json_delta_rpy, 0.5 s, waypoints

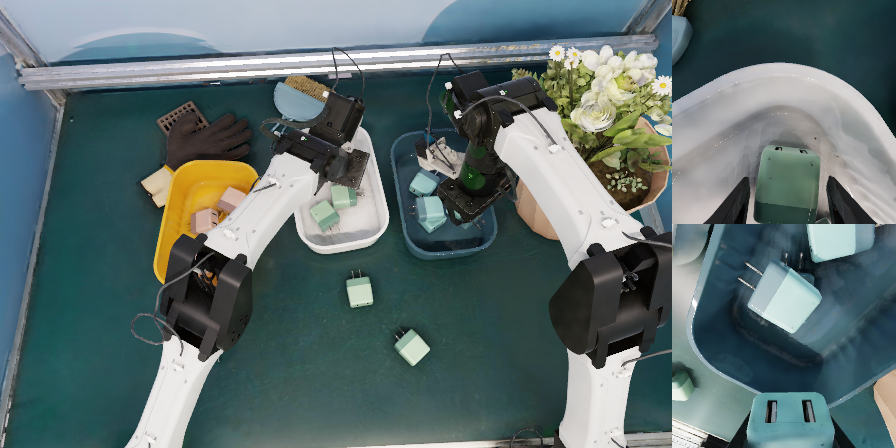R 382 -190 121, -12 0 -99, 60 -79 -8, 41. L 528 -1 35, 45 -20 -87, -41 -91 0, 53. Camera 73 20 847, 38 0 -92, -5 -100 -2

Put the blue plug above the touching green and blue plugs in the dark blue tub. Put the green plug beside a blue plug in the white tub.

{"right": {"position": {"x": 0.3, "y": -2.0, "z": -80.6}, "rotation": {"roll": -0.3, "pitch": 2.2, "yaw": -5.6}, "grip": 0.28}, "left": {"position": {"x": 1.0, "y": 5.2, "z": 41.8}, "rotation": {"roll": -0.9, "pitch": -1.7, "yaw": 0.9}, "grip": 0.68}}
